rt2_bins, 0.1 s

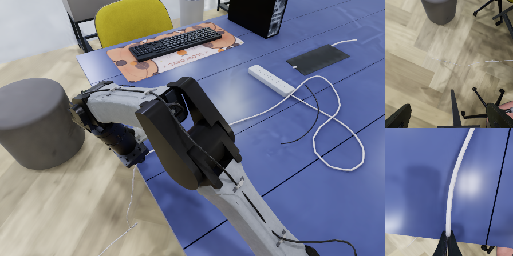R 378 -144 24, 14 -28 -95, -88 -47 1, 4. L 272 442 323, 47 0 -88, -2 -100 0, 92. Camera -26 -204 565, 66 -14 -74, -21 -98 0

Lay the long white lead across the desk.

0 128 128 130 128 126 129 255 128 128 128 128 128 128 0
